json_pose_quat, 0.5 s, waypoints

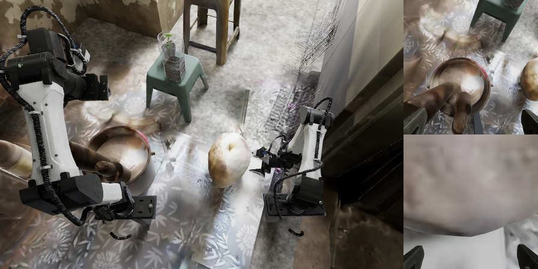R 267 -237 73, 23 82 -53, 96 -26 2, 94. L 274 348 649, 49 0 -87, 2 -100 1, 94. Camera -158 30 1188, 47 0 -88, -2 -100 0
{"right": {"position": [0.267, -0.237, 0.073], "rotation": [0.289, -0.693, -0.533, -0.391], "gripper": 0.094}, "left": {"position": [0.274, 0.348, 0.649], "rotation": [0.001, 0.968, 0.009, 0.251], "gripper": 0.094}}

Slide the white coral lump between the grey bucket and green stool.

{"right": {"position": [0.261, -0.220, 0.070], "rotation": [0.322, -0.677, -0.523, -0.407]}}
